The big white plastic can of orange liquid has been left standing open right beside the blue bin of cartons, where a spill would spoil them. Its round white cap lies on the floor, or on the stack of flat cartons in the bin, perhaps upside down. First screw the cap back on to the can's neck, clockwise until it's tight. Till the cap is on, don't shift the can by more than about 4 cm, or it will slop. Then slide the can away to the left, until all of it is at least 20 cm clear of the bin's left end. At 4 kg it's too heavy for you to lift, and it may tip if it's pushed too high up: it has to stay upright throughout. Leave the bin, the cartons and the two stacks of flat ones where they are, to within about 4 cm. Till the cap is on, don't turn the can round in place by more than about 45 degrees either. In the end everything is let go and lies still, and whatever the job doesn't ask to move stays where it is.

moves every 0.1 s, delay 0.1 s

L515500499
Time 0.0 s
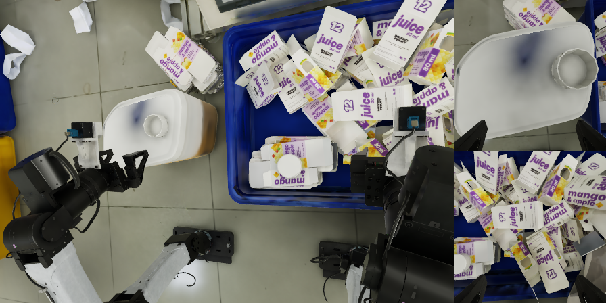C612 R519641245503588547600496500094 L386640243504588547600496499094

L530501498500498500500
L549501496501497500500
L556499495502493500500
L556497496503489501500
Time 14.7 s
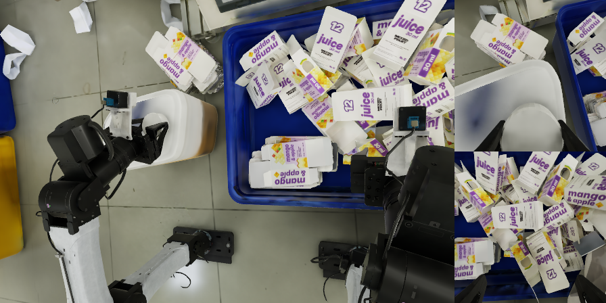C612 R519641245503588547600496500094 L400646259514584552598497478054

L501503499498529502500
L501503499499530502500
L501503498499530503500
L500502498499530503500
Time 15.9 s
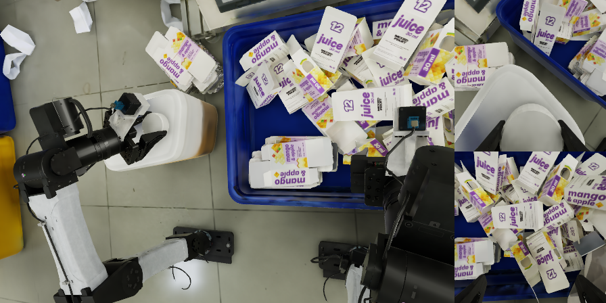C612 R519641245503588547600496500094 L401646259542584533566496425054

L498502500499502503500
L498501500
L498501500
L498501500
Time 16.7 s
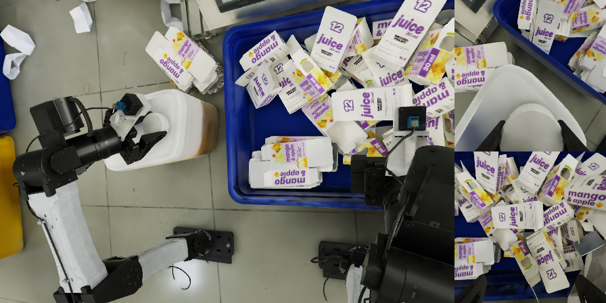C612 R519641245503588547600496500094 L401646258542585532564497423054

L498501500
L498501500
L498501500500502500490
L499501499500506500490
L499501499500510500490
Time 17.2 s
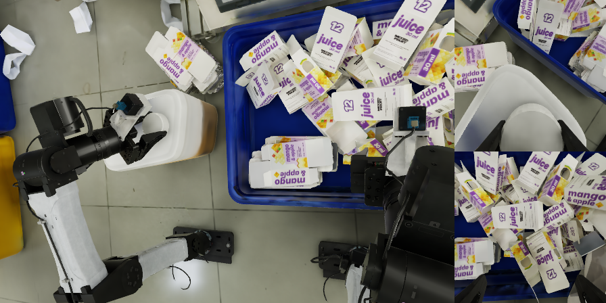C612 R519641245503588547600496500094 L401646258542585531563497422054

L499501499500512500490
L499501499500510499490
L499501499501507499490
L499501500501504499490
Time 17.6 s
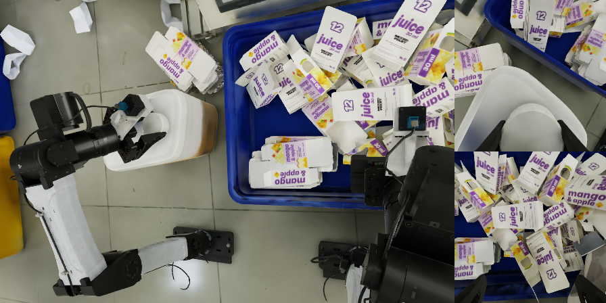C612 R519641245503588547600496500094 L401646258544586527557497418054

hold
hold
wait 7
L498500501
L499500501501501499540
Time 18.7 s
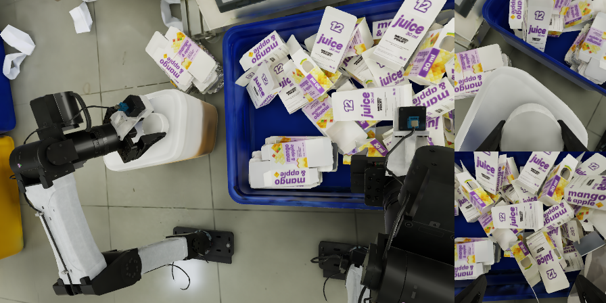C612 R519641245503588547600496500094 L401646258544586527556497417054

L498500501501501499540
L501497502502501497527
L506492502504501495500
L508492502504501495500
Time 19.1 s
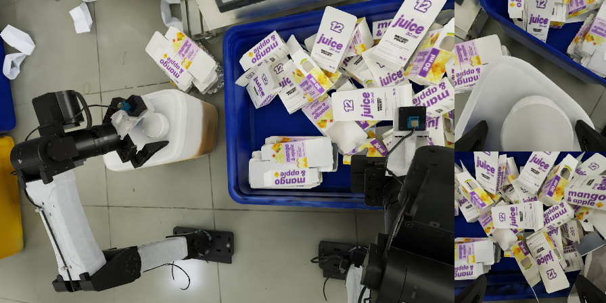C612 R519641245503588547600496500094 L399649258541588524555497417093

L509492502504501495500
L508492502504501495500
L507493501503500496500
L505493500503496498500
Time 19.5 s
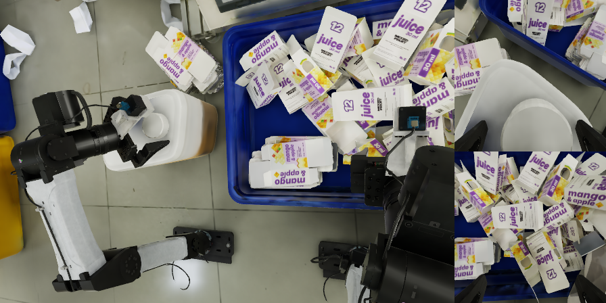C612 R519641245503588547600496500094 L400648258544586525555496416094

L502494498502492499500
L501494498502484500500
L500493499502478501500
L498494501502473502500
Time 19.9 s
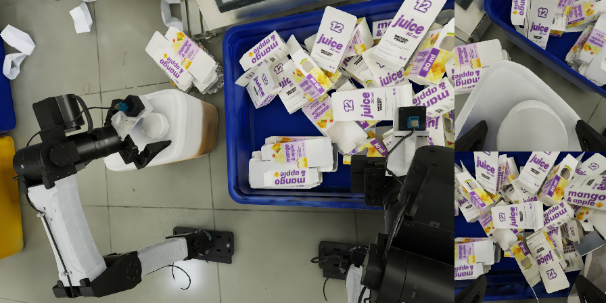C612 R519641245503588547600496500094 L401648257543585529563495423094

L496494504502471503500
L493496506501469503500
L492497508501468503500
L491497508501468503500
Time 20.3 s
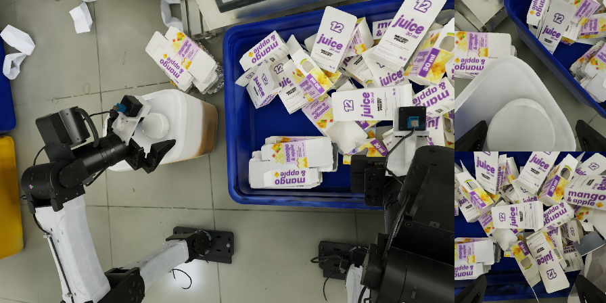C612 R519641245503588547600496500094 L402648256536586537578495438094

L491496508502468503500
L490495507503467503500
L489494507503466504500
L489494507503466504500
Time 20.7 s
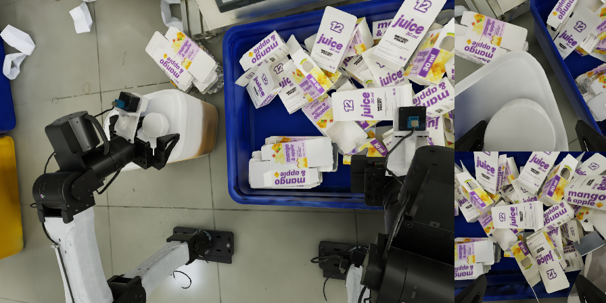C612 R519641245503588547600496500094 L402648257524587544592494461094

L488494507503466504500
L487495506503466504500
L487494505504465504500
L487493505504469504500
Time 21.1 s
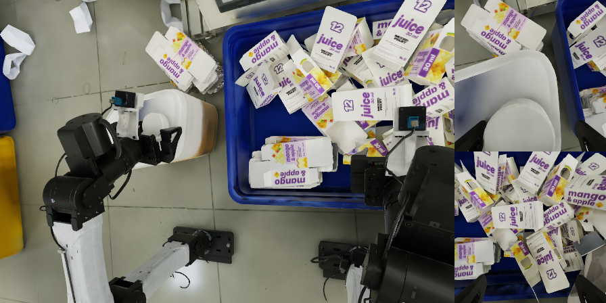C612 R519641245503588547600496500094 L402649258510588547599495487094

L487493504504473504500
L487493504504480504474
L488493503504487504474
L490493503504491504486
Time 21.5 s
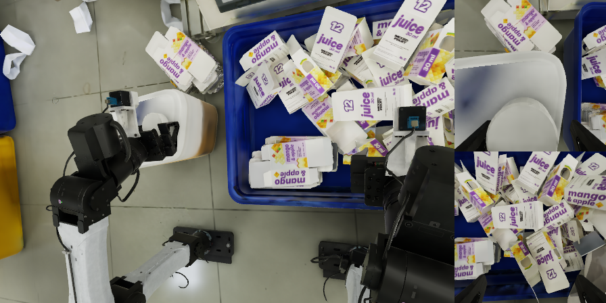C612 R519641245503588547600496500094 L401648258500587548600496509069

L491493503503494504500
L492493503503495504500
L493493503503496504500
L494493503503497503500
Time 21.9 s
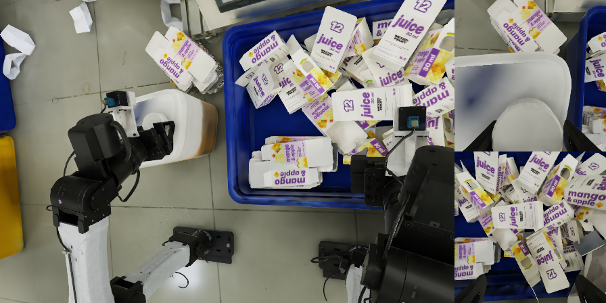C612 R519641245503588547600496500094 L400648258497587549599497512069

L496494503503498502500
L498494503503499501500
L499494503
L501495502
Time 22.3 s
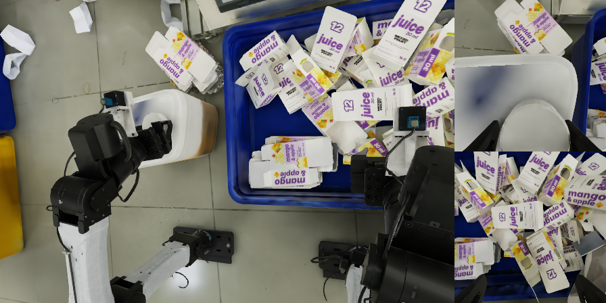C612 R519641245503588547600496500094 L399648258494587549599499514069

L501496501
L501498500
hold
hold
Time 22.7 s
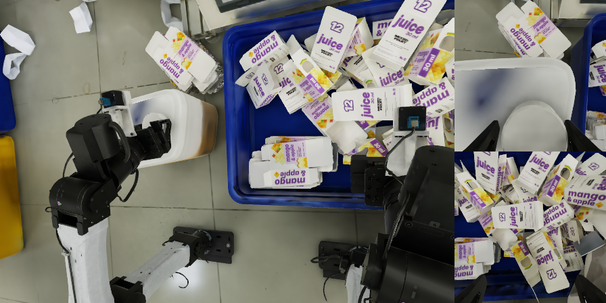C612 R519641245503588547600496500094 L399647259494586551599499514069

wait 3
L501501500500500500495
L501501500500500500495
L501501500500500500495
L500501500499500500495
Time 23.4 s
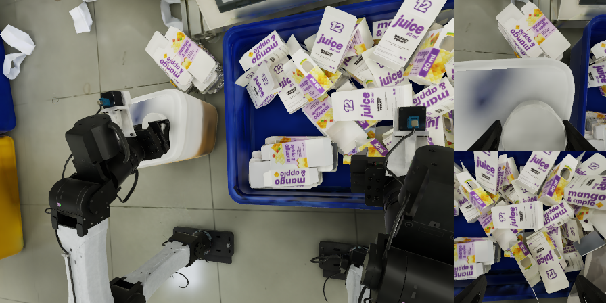C612 R519641245503588547600496500094 L399646259494586551599498514063

L500501500499500500495
L500501500499500500495
L500501500499500500495
L500501500499500500495
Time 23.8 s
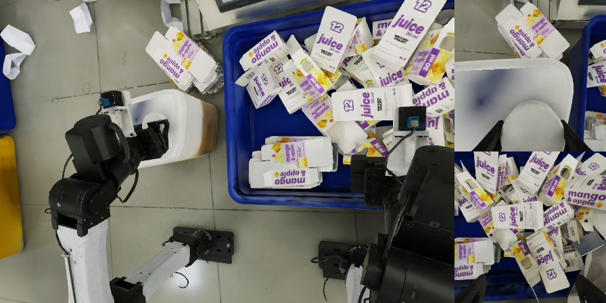C612 R519641245503588547600496500094 L399646259495586552599498514056

L499501500499500500495
L498501500499500500495
L499501500499500500495
L500501500499508500509
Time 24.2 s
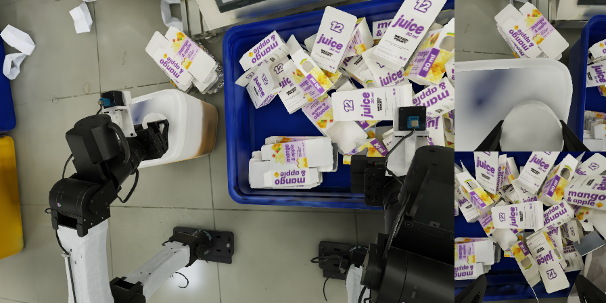C612 R519641245503588547600496500094 L399646259495586551599498513055

L501501500499517500500
L501501500500524501500
L502501500500528501500
L502501499501531501500
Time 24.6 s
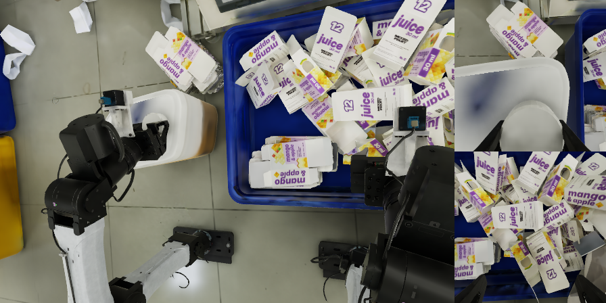C612 R519641245503588547600496500094 L399646259502586551600497502055

L502501499501532502500
L502502498501533502500
L502501497501535503500
L502501497501536503500
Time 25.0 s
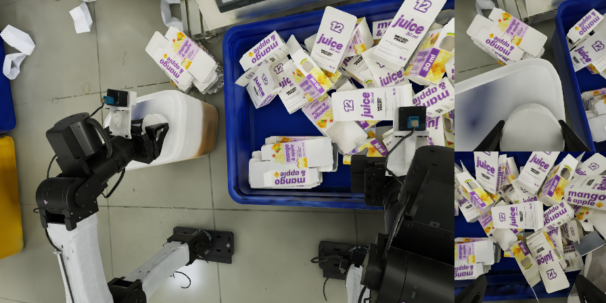C612 R519641245503588547600496500094 L400646259516586549597495478056

L502501498501536504500
L502501499502537503500
L502501500503537503500
L500501498503535502500
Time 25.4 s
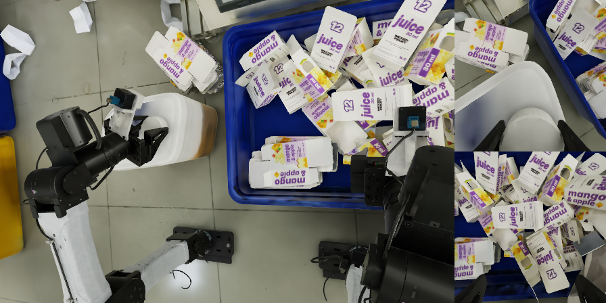C612 R519641245503588547600496500094 L401646259532586540584494446055

L499501497503533502500
L497502496502524502500
L496502496503517503500
L494502496503511503500
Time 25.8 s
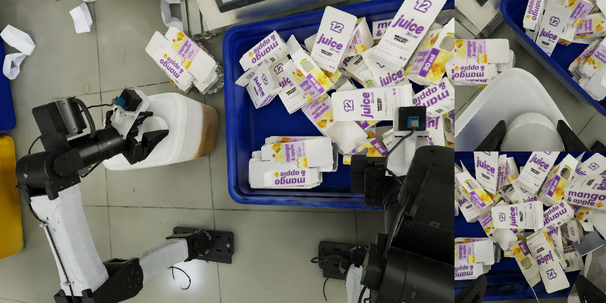C612 R519641245503588547600496500094 L402646259540585533571494430055

L494502497502508503500
L494502497502506503500
L494502498502505503500
L494502498501504503500
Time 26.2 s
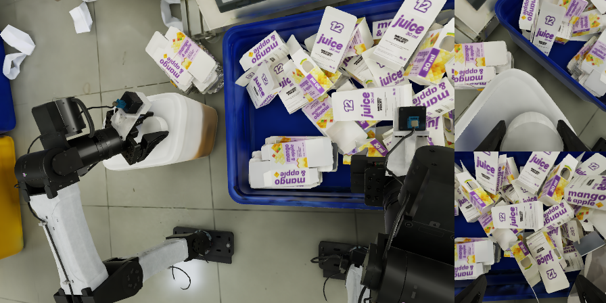C612 R519641245503588547600496500094 L402646258542585532567495426055

L494502498501503503500
L495502499501502503500
L495502500
L495502501
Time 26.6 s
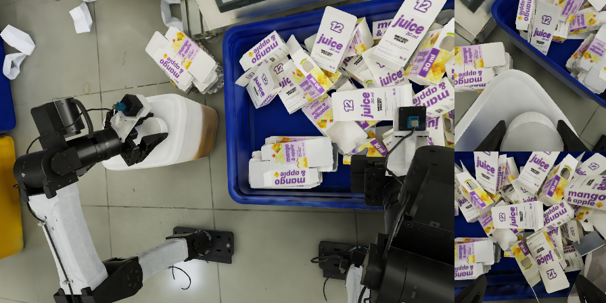C612 R519641245503588547600496500094 L402646258543585531564496424055

L495502501
L495502501
L496502501
L496502501
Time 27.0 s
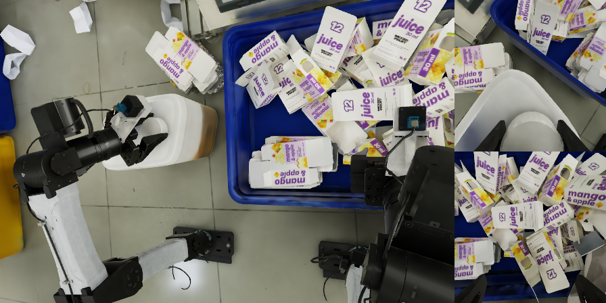C612 R519641245503588547600496500094 L402646257543585531564496423055

L496502501
L496502501
L496502501
L496501501
L496502500500502501490
L497502500500505501490
L497502499500509502490
L498501500500512502490
L499501502500510501490
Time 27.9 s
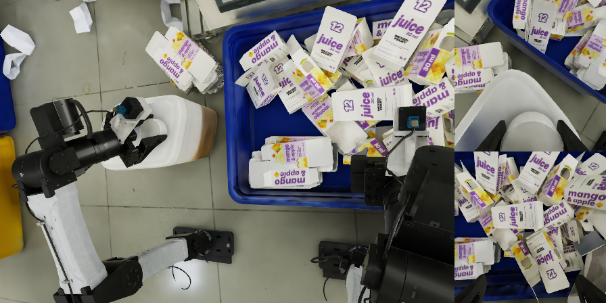C612 R519641245503588547600496500094 L401646256544585529560496420055

L500501504501508501490
L502501507502505500490
L503501508502504499490
L503501508502503499490
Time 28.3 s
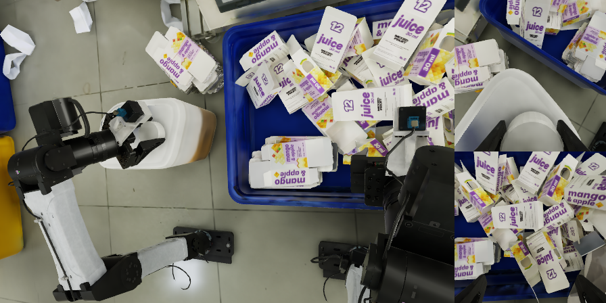C612 R519641245503588547600496500094 L401646255544586526557496418055

L503501508502503499490
L503501508502503499490
L503501508502503499490
L503501509503502499490
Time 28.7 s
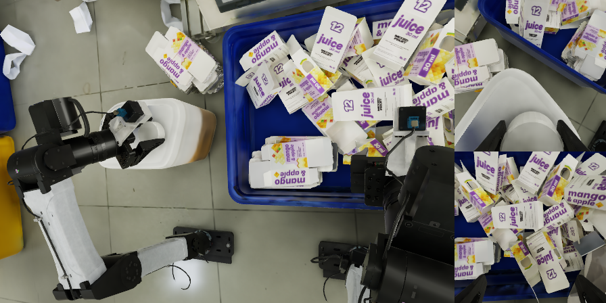C612 R519641245503588547600496500094 L400646255544586525556495417055

L504501509503502499490
L504500509503502498490
L503500509503502498490
L504500508503502499490
L504500508503502499490
L504501508503502498490
L502500504503501498490
L500500500503501499490
L500500500503502499540
L500500501503502499540
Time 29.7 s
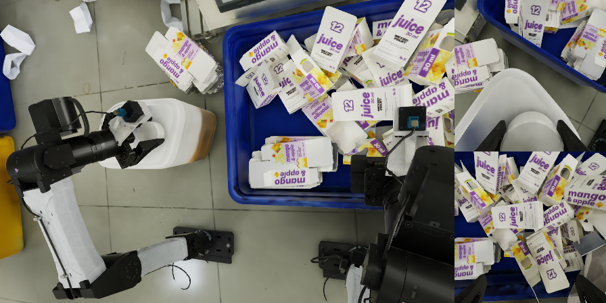C612 R519641245503588547600496500094 L400646255543587525555497417062

L503500498500499497525
L513499490495498492500
L514500489495497492500
L514500489494497492500
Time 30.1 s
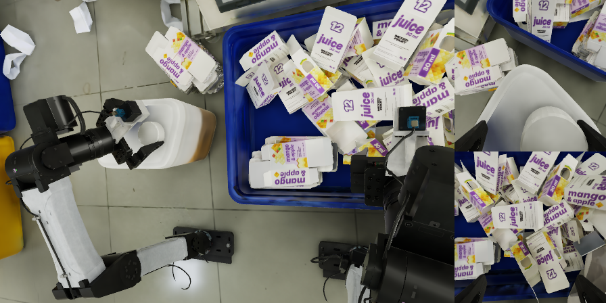C612 R519641245503588547600496500094 L397647258540587529552505415094

R488503502502495503500 L508492486498494488500
R477506504504489505500 L502482483503492484500
R462509507506482508500 L494472476508488480500
R451508510509477511500 L491462473512486479500
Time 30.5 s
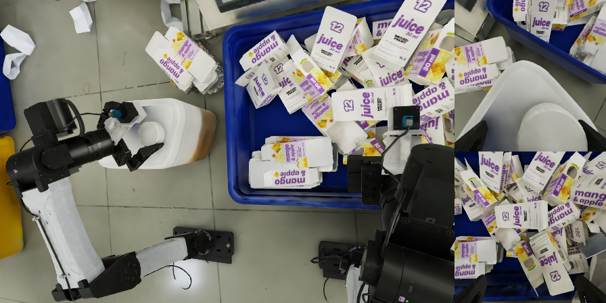C612 R514644246497588547600500507094 L394647255544583533559500419094

R446505512512475512500 L495455465514484482500
R444505514513474513500 L499453458513481486500
R443503514514474514500 L494459458511479488500
R443502515514473514500 L487465462509477489500
